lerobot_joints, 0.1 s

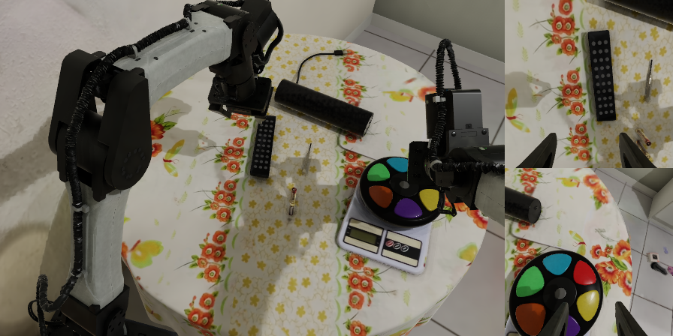R joints 20 84 59 -25 22 6, 384 -199 164, 69 -16 -71, 1 -97 23, 44. L joints -16 115 102 -63 -2 -16, 430 156 139, 26 -3 -97, 0 -100 3, 59. Camera -120 -2 719, 59 15 -80, 26 -97 0
{"right_j1.pos": 19.6, "right_j2.pos": 83.8, "right_j3.pos": 58.8, "right_j4.pos": -25.3, "right_j5.pos": 21.9, "right_j6.pos": 5.6, "right_grip.pos": 47, "left_j1.pos": -15.9, "left_j2.pos": 114.9, "left_j3.pos": 102.5, "left_j4.pos": -62.9, "left_j5.pos": -2.4, "left_j6.pos": -15.7, "left_grip.pos": 63}

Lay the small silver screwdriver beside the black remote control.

{"done": true}
